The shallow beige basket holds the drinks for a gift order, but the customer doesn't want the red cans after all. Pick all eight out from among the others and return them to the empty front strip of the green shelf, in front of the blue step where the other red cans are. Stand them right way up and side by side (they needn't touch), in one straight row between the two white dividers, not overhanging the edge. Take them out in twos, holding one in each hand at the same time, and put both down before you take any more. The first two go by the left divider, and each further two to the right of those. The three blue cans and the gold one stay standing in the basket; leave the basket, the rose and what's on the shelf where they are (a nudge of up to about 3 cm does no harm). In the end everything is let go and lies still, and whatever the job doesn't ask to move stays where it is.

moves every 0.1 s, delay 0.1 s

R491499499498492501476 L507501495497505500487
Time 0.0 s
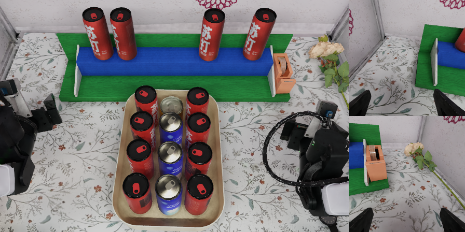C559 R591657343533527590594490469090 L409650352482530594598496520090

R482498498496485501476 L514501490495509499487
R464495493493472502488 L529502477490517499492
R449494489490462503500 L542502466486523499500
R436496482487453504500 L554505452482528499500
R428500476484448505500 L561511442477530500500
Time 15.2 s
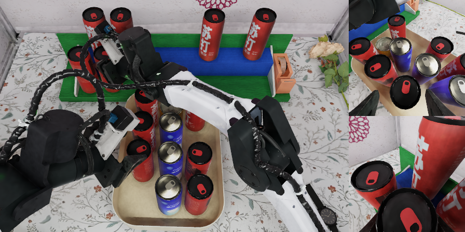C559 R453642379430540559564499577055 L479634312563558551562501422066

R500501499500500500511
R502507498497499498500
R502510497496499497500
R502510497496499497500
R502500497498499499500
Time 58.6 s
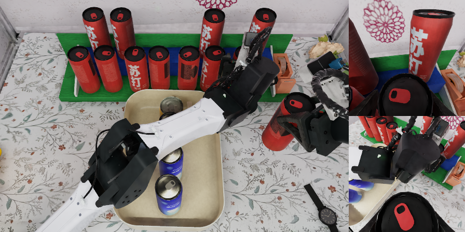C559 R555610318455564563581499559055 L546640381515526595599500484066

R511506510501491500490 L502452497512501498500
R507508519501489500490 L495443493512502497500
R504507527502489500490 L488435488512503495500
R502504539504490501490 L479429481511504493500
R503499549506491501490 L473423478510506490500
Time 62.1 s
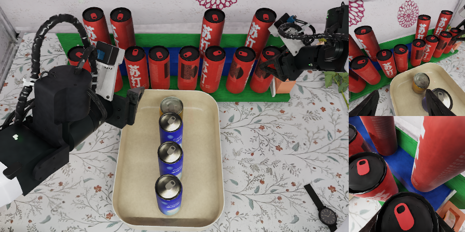C559 R564642379444564552568499574055 L476616339539542582590500457066

hold
hold
hold
hold
hold
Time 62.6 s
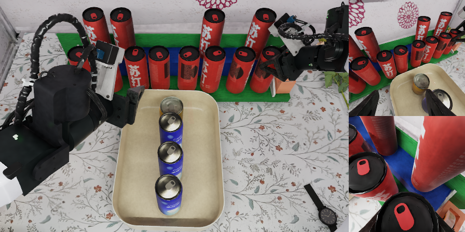C559 R564642379444564552568499574055 L476615339539541582590500457066

R500500499499500500514
R500500499499500500512
R500500499499500500510
R502501500
R502502500
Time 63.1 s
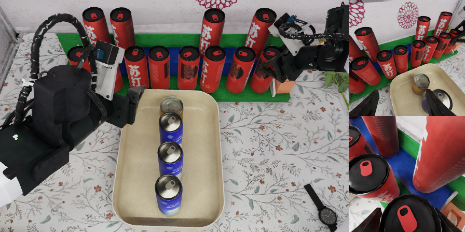C559 R563641379443563552567500574067 L476615339539541582590500457066

R502502500
R502495499
R502487497498501499500
R502474495497501499500
R502466492495501499500
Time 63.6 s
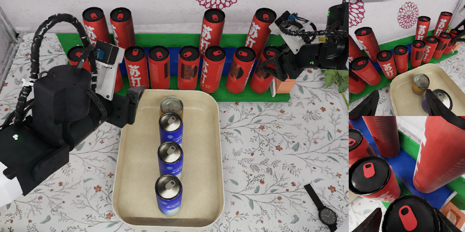C559 R563639379443564551567501574066 L476615339539541582590500457066

R506465482495504499500
R511469472496507499500
R519477460498512499500
R525479457501516499500
R530485457502518498500
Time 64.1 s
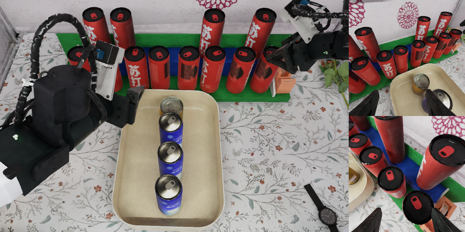C559 R564626371445565552570502572066 L476615339539541582590500457066

R532489464504519498500
R524496472503516498500
R518502478501513499500
R513503490501509499500
R510503497501506499500
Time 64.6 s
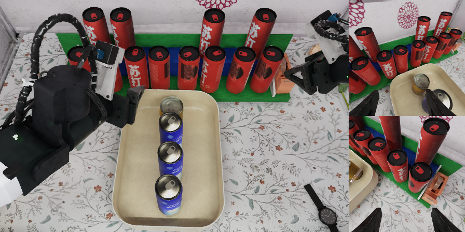C559 R571622356454564561580501560066 L476615339539541582590500457066

R509502501501505498500
R508502501501504498500
R508502501501504499500
R508501501501504499500
R507500500501503499500
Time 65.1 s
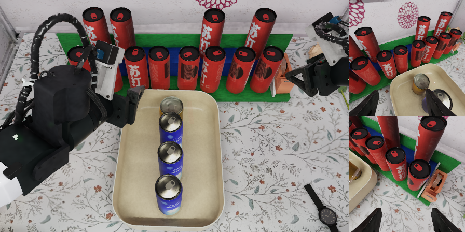C559 R572623355456565562582501557066 L476615339539541582590500457066

R504499500
R502498500
hold
hold
hold
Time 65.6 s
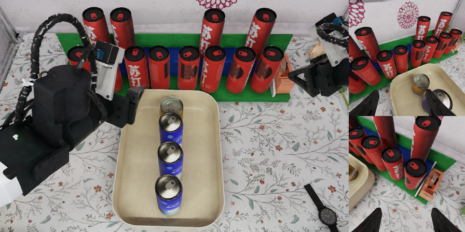C559 R573623355458564564583499556066 L476615339539541582590500457066

hold
hold
hold
hold
hold
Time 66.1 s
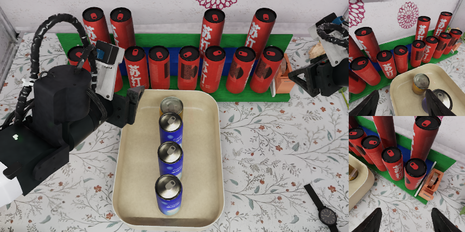C559 R573623355458564564583499555066 L476615339539541582590500457066

hold
hold
hold
hold
hold
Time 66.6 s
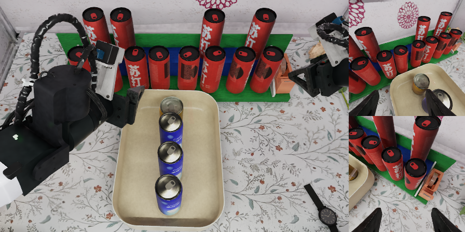C559 R573623355458564564583499555066 L476615339539541582590500457066

done
